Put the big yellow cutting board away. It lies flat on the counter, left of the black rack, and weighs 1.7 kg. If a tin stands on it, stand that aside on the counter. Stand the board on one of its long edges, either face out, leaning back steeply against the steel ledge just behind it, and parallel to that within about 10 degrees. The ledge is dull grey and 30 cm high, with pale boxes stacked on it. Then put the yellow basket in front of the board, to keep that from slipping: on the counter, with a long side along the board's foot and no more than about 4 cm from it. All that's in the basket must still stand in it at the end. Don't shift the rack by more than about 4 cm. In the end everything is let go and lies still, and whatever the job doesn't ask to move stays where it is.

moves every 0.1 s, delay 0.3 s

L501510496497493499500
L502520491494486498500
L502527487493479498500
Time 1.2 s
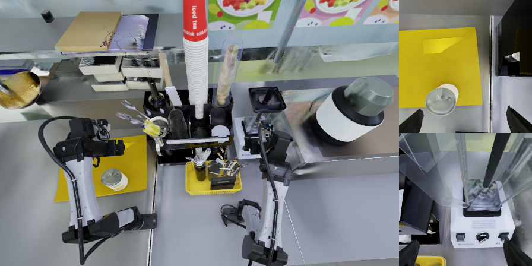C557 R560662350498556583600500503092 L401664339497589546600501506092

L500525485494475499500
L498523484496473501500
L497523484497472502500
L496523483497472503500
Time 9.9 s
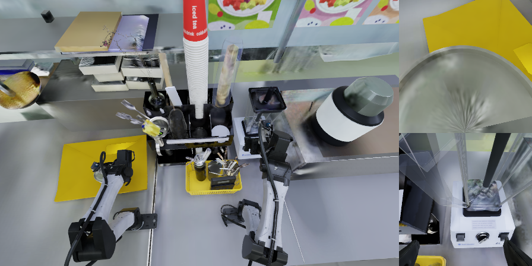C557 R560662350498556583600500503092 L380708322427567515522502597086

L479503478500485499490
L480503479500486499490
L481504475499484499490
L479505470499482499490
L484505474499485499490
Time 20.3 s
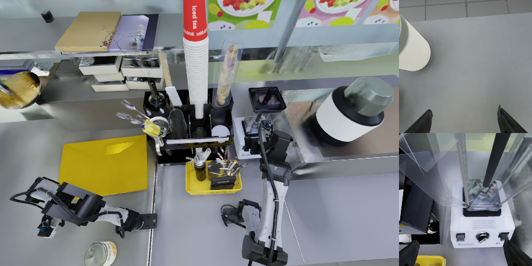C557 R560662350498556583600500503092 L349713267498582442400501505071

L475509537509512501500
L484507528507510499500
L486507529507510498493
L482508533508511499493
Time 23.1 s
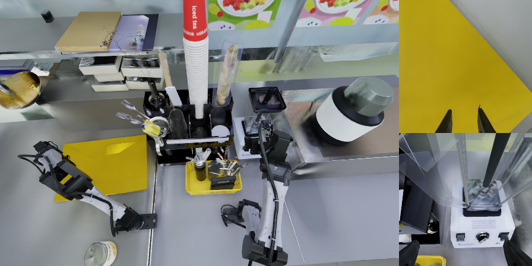C557 R560662350498556583600500503092 L310726340466594507422468554026

L500505551508516503500
L504506539505514501500
L506507539505514500493
L505505543506515502493
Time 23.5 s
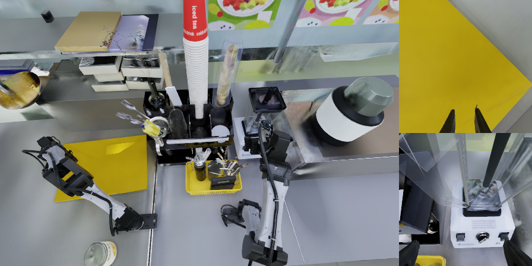C557 R560662350498556583600500503092 L308727352464592517429461559020

L505504551508517503500
L509505540505514501500
L510506540505514501495
L509505543506515502495
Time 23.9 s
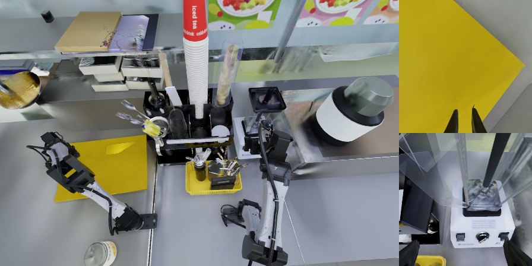C557 R560662350498556583600500503092 L307728363464589528437455563013

L510505550508517504500
L514509553507518503500
L515513551505517502500
L514513543504515501500
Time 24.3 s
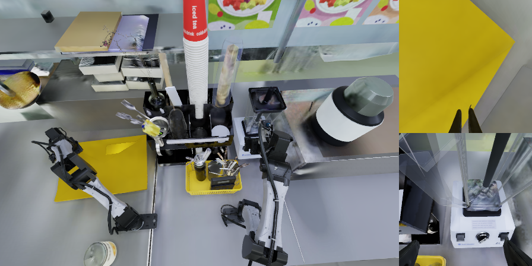C557 R560662350498556583600500503092 L308729375464585538446448566006

L512518533502512500494
L510519525500509500494
L509520520499507499500
L510516516499506499500
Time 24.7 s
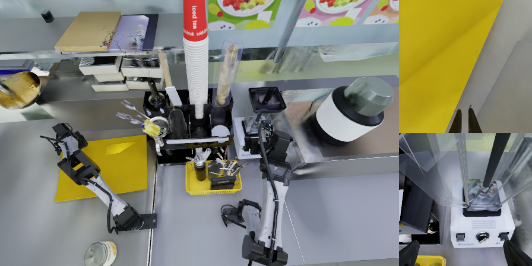C557 R560662350498556583600500503092 L310732387468583546454444569003

L511515513498506499500
L511513511498505499500
L510513510498505499500
L511515509498505498500
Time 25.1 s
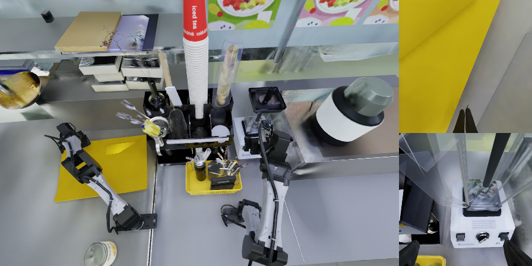C557 R560662350498556583600500503092 L310737391469583547456444570000

L511515509497505498500
L511515509497504498500
L511513509498504499500
L511511507498504499500
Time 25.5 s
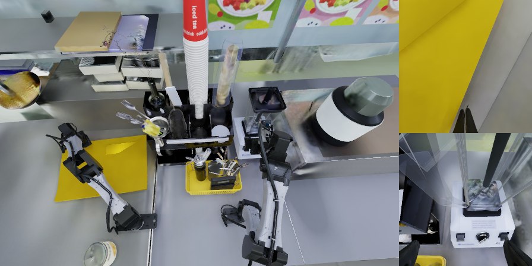C557 R560662350498556583600500503092 L310739392470583547457444571000

L511510506498504499500
L510510506498504499500
L510510505498504499500
L510510505498504499500
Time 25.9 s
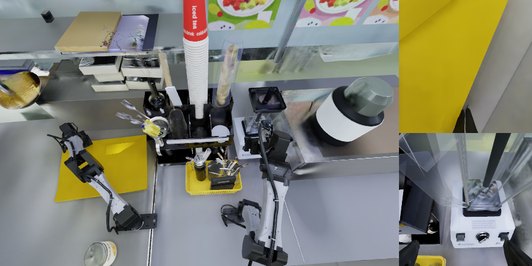C557 R560662350498556583600500503092 L310740393471584547457445571000

L510509505498504499500
L510509504498503499500
L507507502
L505507500
L504507499
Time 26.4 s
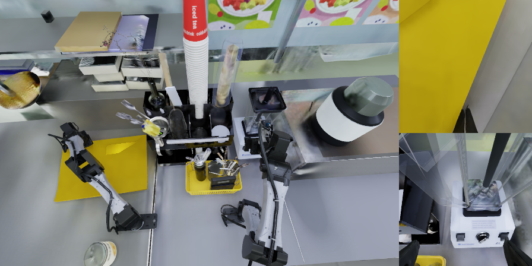C557 R560662350498556583600500503092 L311741394471584547458445572000

L504507499
L504506499
L504506499
L503506499
L503506499
L503506499
L503505500
L503506500
L503506500
L502505500
L502505500
L502505500
L502505500
L502505500
L502505500
L503510485496498497500
L503514471493496496500
L503514470493496496500
L502522460487495493500
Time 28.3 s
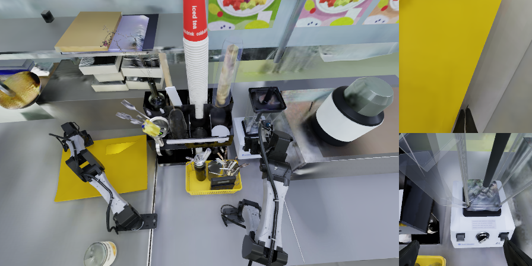C557 R560662350498556583600500503092 L312741395472584547459445573000

L501531450482492490500
L499531452483492491500
L493532451484491493500
L490534447483490493500
